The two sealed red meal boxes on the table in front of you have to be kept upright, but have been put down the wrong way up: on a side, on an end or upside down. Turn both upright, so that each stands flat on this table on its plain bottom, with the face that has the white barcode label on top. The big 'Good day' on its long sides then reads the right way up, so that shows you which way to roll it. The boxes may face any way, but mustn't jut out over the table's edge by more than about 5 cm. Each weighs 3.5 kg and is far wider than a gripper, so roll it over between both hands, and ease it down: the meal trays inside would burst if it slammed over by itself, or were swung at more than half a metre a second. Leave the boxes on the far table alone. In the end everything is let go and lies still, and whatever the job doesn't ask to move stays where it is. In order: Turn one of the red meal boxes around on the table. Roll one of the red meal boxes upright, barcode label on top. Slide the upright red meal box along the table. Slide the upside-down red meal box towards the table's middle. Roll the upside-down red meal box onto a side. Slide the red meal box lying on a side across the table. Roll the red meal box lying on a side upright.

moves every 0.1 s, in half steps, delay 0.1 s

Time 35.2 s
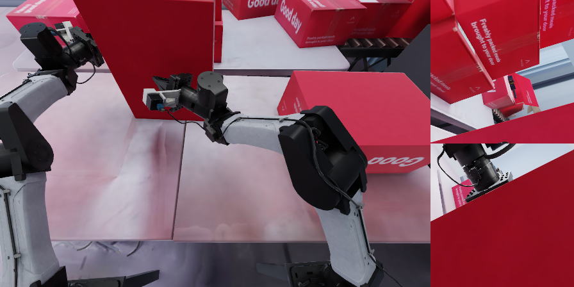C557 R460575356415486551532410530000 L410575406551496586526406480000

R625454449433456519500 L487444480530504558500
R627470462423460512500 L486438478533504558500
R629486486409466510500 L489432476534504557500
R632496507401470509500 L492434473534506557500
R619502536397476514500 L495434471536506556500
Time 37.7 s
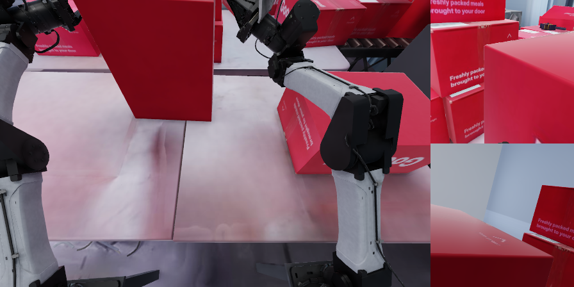C557 R507540389420464549559471575000 L413549397564499577577495437000

R500550530486502501500 L498492494
R501548527487502500500 L498492494
R501540524489500499500 L499492496
R502534522490500500500 L499492496
R500534520490500500500 L499492496
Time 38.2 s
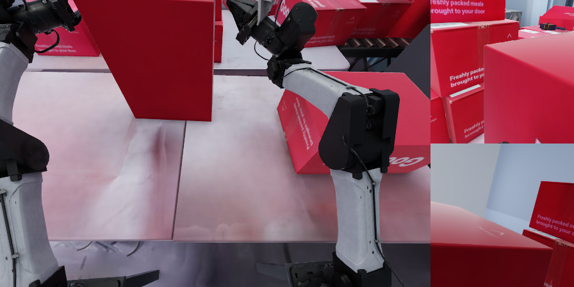C557 R507542390421464549559473576000 L413549397564499577577495437000

R500538520489500499500 L498498497
R502540522489500499500 L496504498
R502540522489500499500 L499504498
R502538522489500499500
R500540520489500499500
R500540520489500499500 L497504500
R502540522489500499500 L497504500
R502540522489500499500
R500538520489500499500
R500540520489500499500
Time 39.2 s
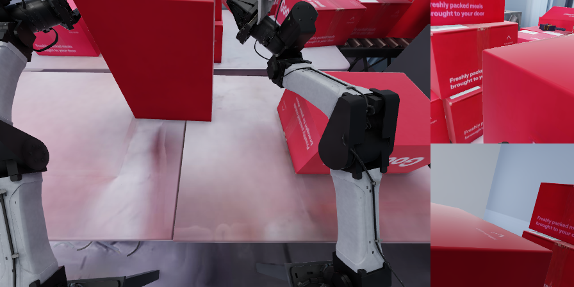C557 R507542390421464549559473576000 L413548396564499577577496436000

R486552521487500500500 L513502497
R470564520486500501500 L528502496
R460564521486498501500 L536496495
R455558520486498501500 L547458486510498500500
R454550513486496501500 L556424477520502502500
R459540509486494498500 L556410471522506503500
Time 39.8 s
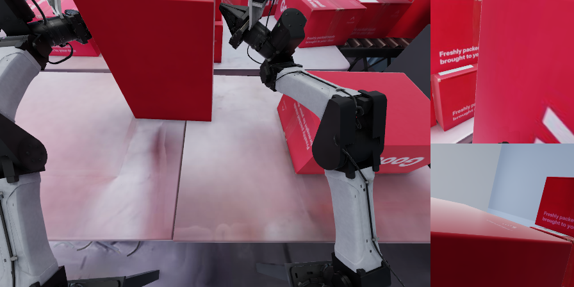C557 R502546390420465549559475577000 L417560398565505576576487436000

R445544494486488495500 L570412466522516503500
R432552484484480492500 L591426460517526502500
R388560447486464488500 L645424436518546504500
R346566412487448483500 L698414410521568504500
R318562380492436481500 L731402384526582505500
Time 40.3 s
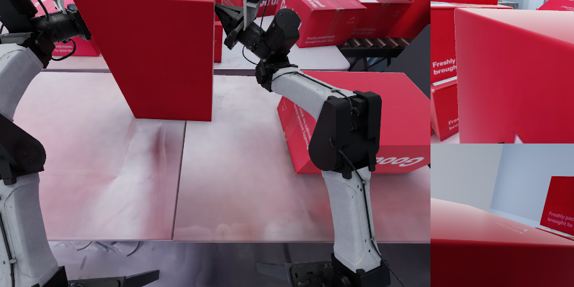C557 R499546390420465549558475578000 L420556397565503576576490435000

R291560345496422478500 L765390358529598505500
R294560349496424478500 L760392359529596505500
R298560350496424478500 L756392360529596505500
R301560351496424478500 L754392361529594505500
R301560351496424478500 L754392361529594505500
R301560351496424478500 L754392361529594505500
R301560351496424478500 L754392361529594505500
R301560351496424478500 L754392361529594505500
R301560351496424478500 L754392361529594505500
R305534327502420476500 L752390348528596506500
R308510302506416475500 L749388335528600506500
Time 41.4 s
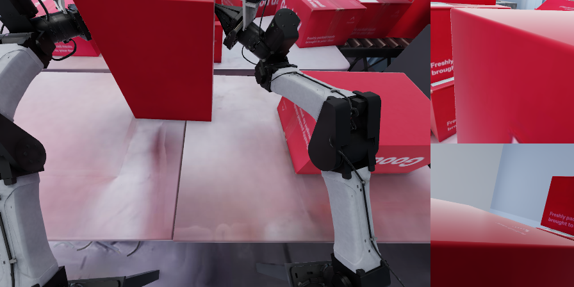C557 R499546390420465548558476578000 L421556397566503575575490435000

R324508282504414472500 L735398317511600501500
R337508267500410467500 L723410302496600498500
R353512252500408464500 L707420284478598492500
R371516246500404464500 L693434272465596484500
R384524246501406466500 L681442266454592477500
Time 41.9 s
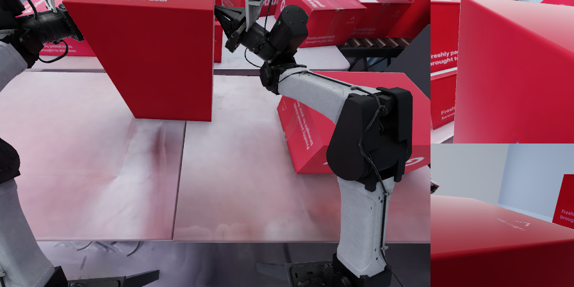C557 R498544379416470546553477582000 L420553387565508576576484437000

R397532256503410468500 L669450268447588470500
R409538269504418472500 L658456273443582463500
R420542283503424475500 L649462278441576460500
R430544296501430479500 L643466280442570454500
R440544309501438482500 L635468286442564451500
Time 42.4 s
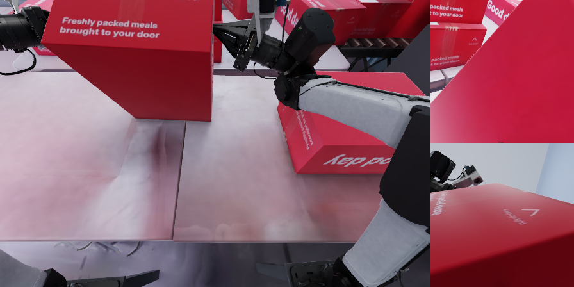C557 R497544352406479526532473591000 L419551363568522570572459444000

R447544321501444484500 L631470290444558447500
R454540333500452487500 L627470295446556443500
R458540345500460490500 L624470300448552439500
R462536357499466493500 L622466304450548435500
R467534369499472496500 L619466311450544430500
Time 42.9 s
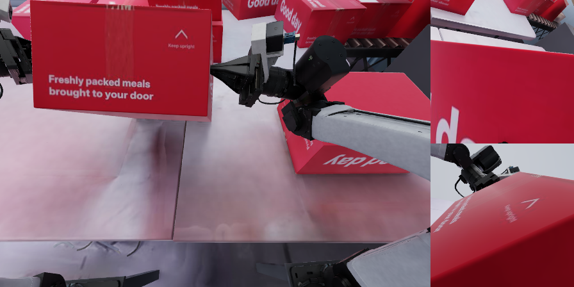C557 R496552325401486505509473596000 L418557339569534564566433466000

R471532381500476497500 L619464317451540424500
R472528395500482500500 L617462328453536420500
R473522407501486502500 L616458339455530416500
R474512427504490505500 L614450356462528415500
R476502443508496507500 L615442371467526415500
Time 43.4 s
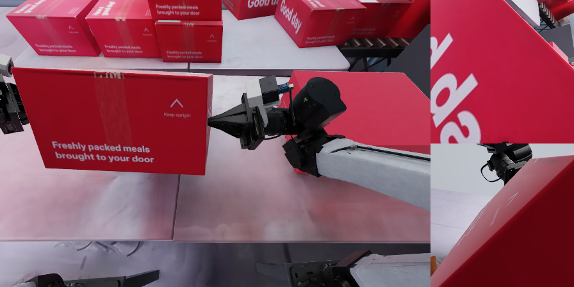C557 R495566304401493490491484598000 L418569318569544558555416498000

R476486463512500509500 L615428391477526419500
R477472477514506512500 L615418403484526421500
R478458492518510514500 L616404421495528425500
R477448500522512516500 L614396429502528430500
R479440506523512517500 L615390436507530431500
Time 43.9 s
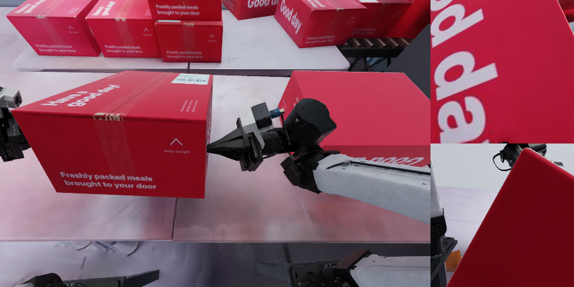C557 R495574296402496483483492598000 L417576309570547554546413517000

R478440507523512517500 L615388436509530433500
R478440507523512517500 L615388436509530433500
R478438507523512517500 L616388438509528433500
R478438507523512517500 L616388438507528431500
R478438507523512517500 L616388438509530433500
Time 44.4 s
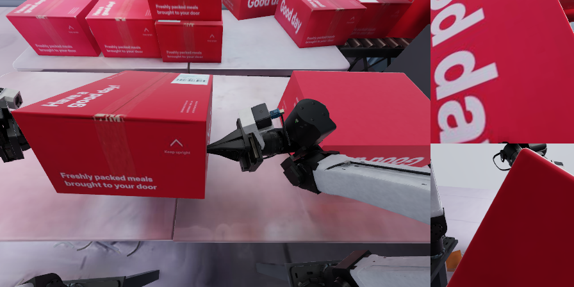C557 R495574296402496483483492598000 L417576309570547555545412517000

R478438507523512517500 L615388439509530433500
R478438507523512517500 L616388438509530433500
R476446506522512516500 L614394435503528432500
R472454504518510514500 L613400433498526428500
R472464499516508511500 L610410427491524426500
R468472495513506510500 L610418423484520424500
R467482490511504507500 L609428418479516420500
R466488489511504507500 L605434416474514421500
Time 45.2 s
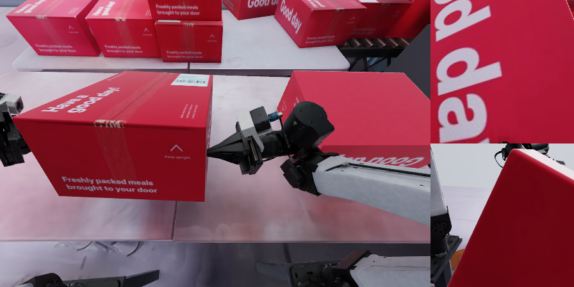C557 R494576294402497481481495598000 L417578307570547554542412522000

R466494486511504507500 L606440415472510421500
R466496486512504509500 L605444416469508420500
R465500487512502506500 L605448416466506420500
R466500489513502507500 L606450418464506421500
R467498493513504507500 L606450421463504423500
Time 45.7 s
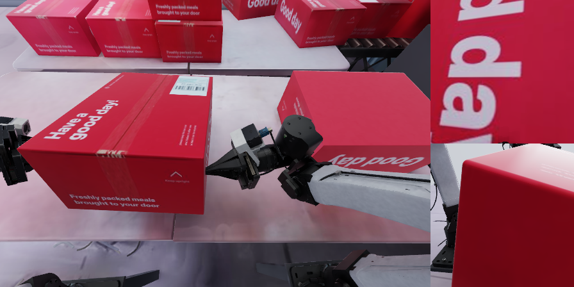C557 R494585287403501475475505597000 L417586301571549551533413537000

R465500494513504507500 L607452422463502423500
R463498498516504508500 L606452425463502423500
R464496503517504509500 L606450428463502423500
R464492505519504511500 L609446431463502423500
R463490508521506511500 L610444433462500421500
